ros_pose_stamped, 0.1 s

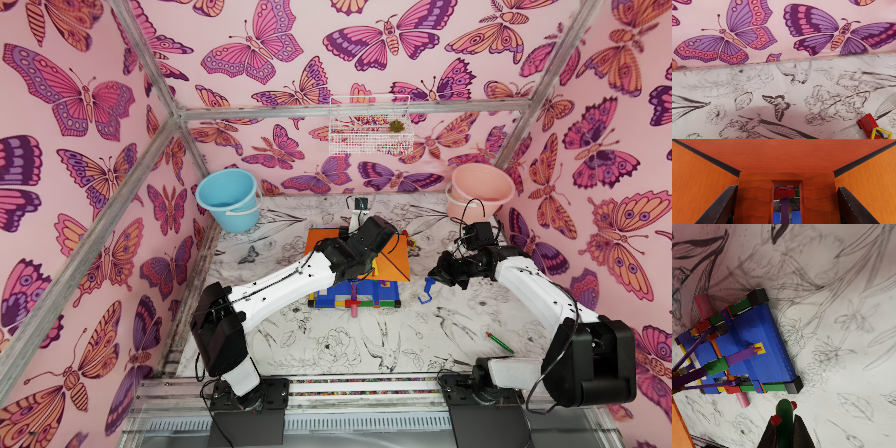R 279 -214 132, 29 46 -84, -38 -75 -54, 7. L 347 7 262, 85 -7 -53, -9 -100 -2, 56. Camera -118 65 872, 63 0 -78, -2 -100 -2
right_pose: {position: {x: 0.2787, y: -0.2143, z: 0.1316}, orientation: {x: -0.931, y: 0.232, z: -0.091, w: 0.267}}
right_gripper: {position: 0.0074}
left_pose: {position: {x: 0.3474, y: 0.0072, z: 0.2619}, orientation: {x: 0.872, y: -0.046, z: 0.487, w: 0.013}}
left_gripper: {position: 0.0556}

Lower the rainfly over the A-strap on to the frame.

right_pose: {position: {x: 0.2809, y: -0.2127, z: 0.1335}, orientation: {x: -0.929, y: 0.227, z: -0.094, w: 0.275}}
right_gripper: {position: 0.0000}
left_pose: {position: {x: 0.3263, y: 0.0189, z: 0.2744}, orientation: {x: 0.865, y: -0.016, z: 0.502, w: 0.005}}
left_gripper: {position: 0.0398}
